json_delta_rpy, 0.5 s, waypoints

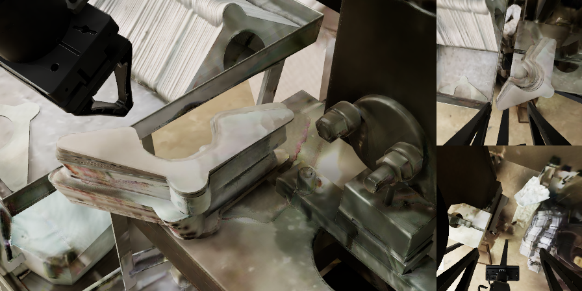R 279 -352 303, 47 1 -88, 1 -100 -1, 93. L 262 223 145, 46 -8 -89, -20 -98 -1, 57. Camera -26 -47 460, 62 34 -70, 49 -87 0

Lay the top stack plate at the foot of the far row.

{"right": {"position": {"x": 0.0, "y": 0.1, "z": 0.1}}, "left": {"position": {"x": -16.5, "y": -62.3, "z": -11.0}, "rotation": {"roll": -0.7, "pitch": -2.0, "yaw": -19.9}}}
